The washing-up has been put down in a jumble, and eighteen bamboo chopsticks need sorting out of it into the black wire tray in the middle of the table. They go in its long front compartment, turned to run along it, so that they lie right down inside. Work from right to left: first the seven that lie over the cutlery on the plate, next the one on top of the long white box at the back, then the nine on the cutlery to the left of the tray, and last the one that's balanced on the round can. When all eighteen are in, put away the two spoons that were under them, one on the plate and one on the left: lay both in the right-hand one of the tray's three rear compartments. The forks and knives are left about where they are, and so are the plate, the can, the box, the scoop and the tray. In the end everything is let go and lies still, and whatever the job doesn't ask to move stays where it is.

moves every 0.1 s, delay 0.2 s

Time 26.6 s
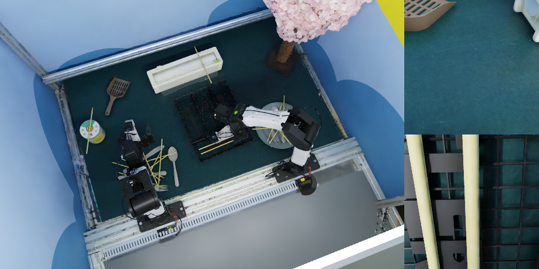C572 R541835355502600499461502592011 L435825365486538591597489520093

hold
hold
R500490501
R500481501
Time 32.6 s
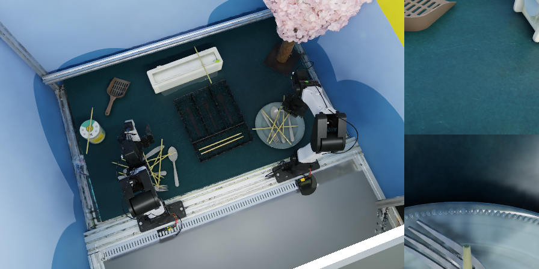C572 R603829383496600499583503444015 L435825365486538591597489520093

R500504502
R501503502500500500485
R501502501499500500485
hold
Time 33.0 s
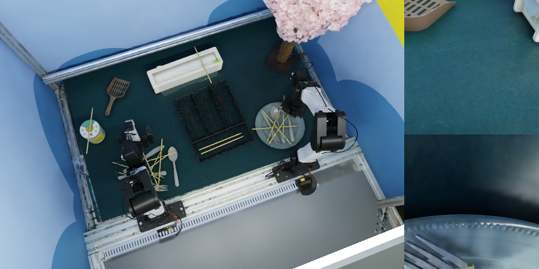C572 R603831383496600500583503444010 L435825365486538591597489520093

hold
hold
R500490500
R500479500
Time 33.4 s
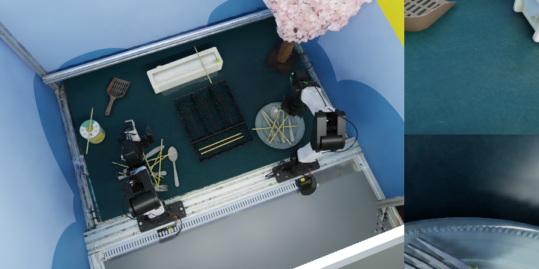C572 R603832384496600500583503444004 L435825365486538591597489520093

R500454500
R500431501
R500431499
R500441492
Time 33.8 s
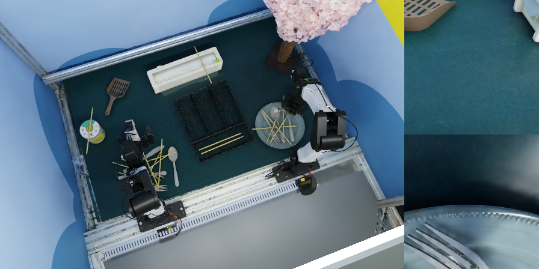C572 R602826385496600498583502444004 L435825365486538591597489520093

R501466484
R501482484496500500497
R501488489
R500489495
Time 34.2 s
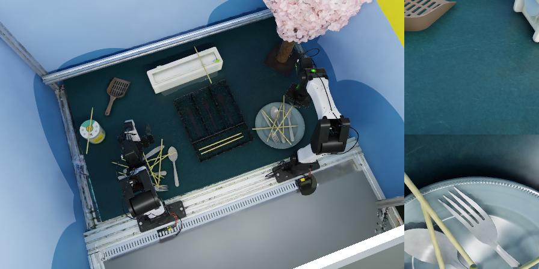C572 R602811386496600500583504444004 L435825365486538591597489520093

R500489498
R500489499503501500497
R500490500503501500497
R500492500503501500497
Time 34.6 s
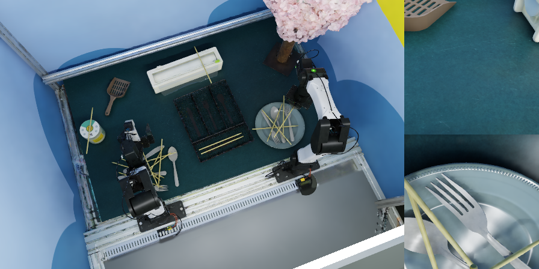C572 R603811384496600496583501444004 L435825365486538591597489520093

R500496501
hold
hold
hold
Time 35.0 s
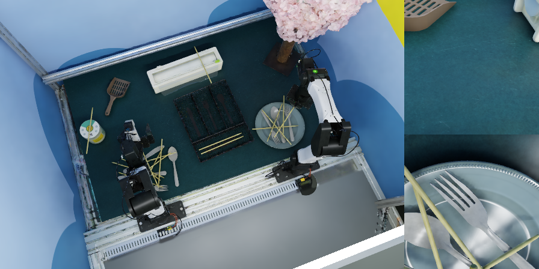C572 R603808384496600499583503444004 L435825365486538591597489520093

R490501497500495500497
R481501493500490500497
R459502483500475500497
R443504473500462500497
R434507466500451500497
R436509466499446499497
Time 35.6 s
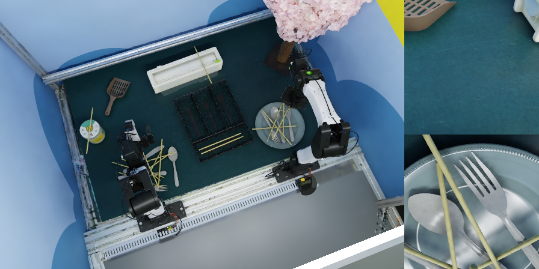C572 R594807381496600500591504458004 L435825365486538591597489520093

R440509470499443499497
R443509473500442499497
R444510476500440499497
R442508479501439500497
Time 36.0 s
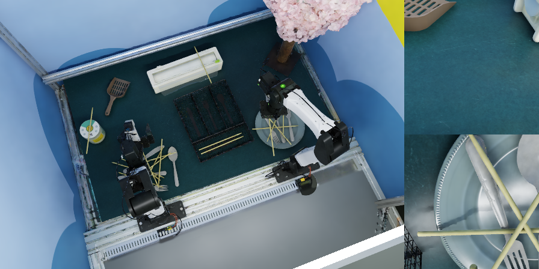C572 R573807370496600498600504507004 L435825365486538591597489520093

R440506481502438501497
R440506481502438501497
R438507480502438500497
R437508478502437500497
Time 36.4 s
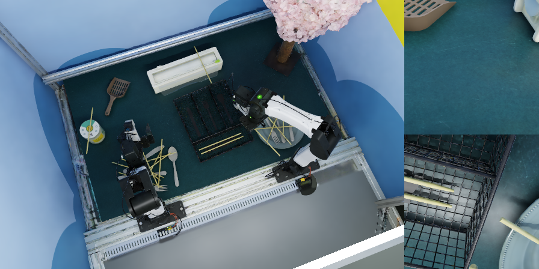C572 R552809359499600496572504570004 L435825365486538591597489520093

R433508475501436500497
R431508473501436500497
R433513473501441499497
R439519472501446498497
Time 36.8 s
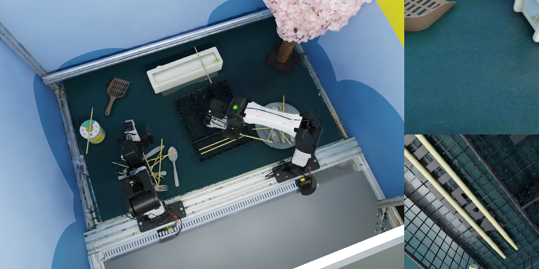C572 R531810350500600497516503599004 L435825365486538591597489520093

R459536477500462496497
R474549484499476496497
R491557491499488497497
R497561496500493498497
